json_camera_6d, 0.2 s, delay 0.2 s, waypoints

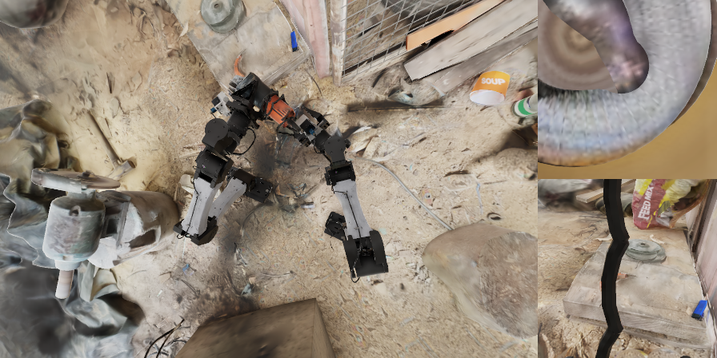R 93 -203 846, -64 -73 23, 69 -68 -25, 58. L -30 -245 736, 49 -86 11, -33 -30 -89, 54. Camera 1118, -21 2 -98
{"right": {"position": [0.093, -0.203, 0.846], "rotation": [-0.343, 0.002, -0.939, 0.690, -0.678, -0.254], "gripper": 0.058}, "left": {"position": [-0.030, -0.245, 0.736], "rotation": [-0.804, -0.403, 0.437, -0.334, -0.302, -0.893], "gripper": 0.054}}

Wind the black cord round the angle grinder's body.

{"right": {"position": [0.099, -0.209, 0.885], "rotation": [-0.285, 0.045, -0.957, 0.723, -0.645, -0.246], "gripper": 0.065}, "left": {"position": [-0.030, -0.243, 0.767], "rotation": [-0.840, -0.365, 0.401, -0.257, -0.384, -0.887], "gripper": 0.014}}
